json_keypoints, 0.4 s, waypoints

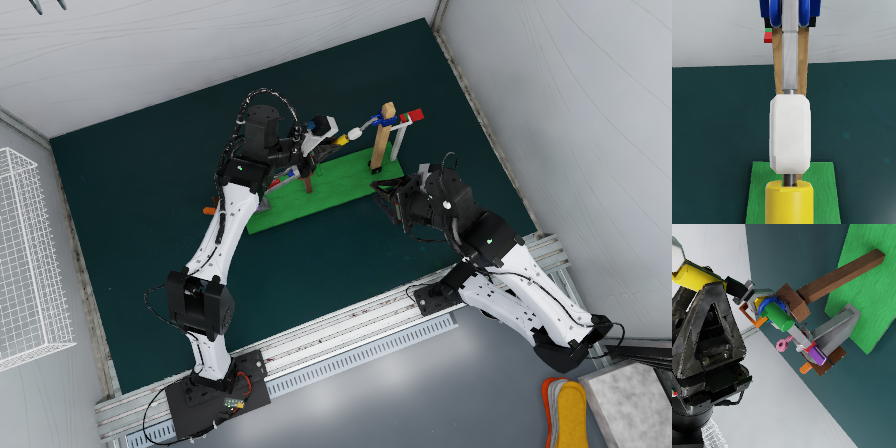R 238 -161 277, 68 53 -51, -58 -4 -81, 31. L 379 -119 245, 1 -93 -38, -100 0 -3, 16. Camera 9 12 1093, 23 -8 -97, -34 -94 0
{"right": {"points": [156.2, -224.3, 337.4, 252.6, -159.8, 297.3, 223.1, -161.6, 255.8]}, "left": {"points": [377.1, -8.3, 290.0, 360.8, -119.4, 244.0, 396.7, -119.3, 245.1]}}

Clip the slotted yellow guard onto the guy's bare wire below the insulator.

{"right": {"points": [156.2, -224.2, 337.3, 252.6, -159.8, 297.2, 223.1, -161.6, 255.7]}, "left": {"points": [376.9, -11.2, 282.8, 368.3, -122.0, 236.4, 388.3, -121.9, 236.9]}}
